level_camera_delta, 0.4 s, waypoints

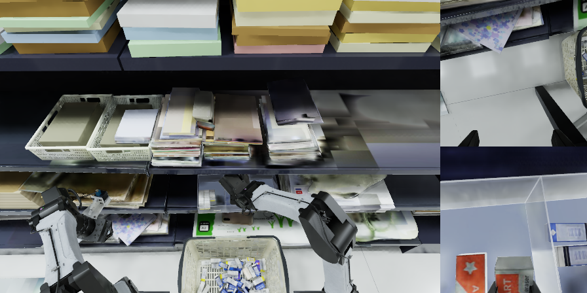R 95 836 460, 12 81 57, 99 -10 -7, 24. L -395 757 275, 5 98 21, 98 -1 -18, 63. Camera 882, 0 76 65, 100 0 0

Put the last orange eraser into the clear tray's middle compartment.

R494506494494497503514 L500500500500500500499
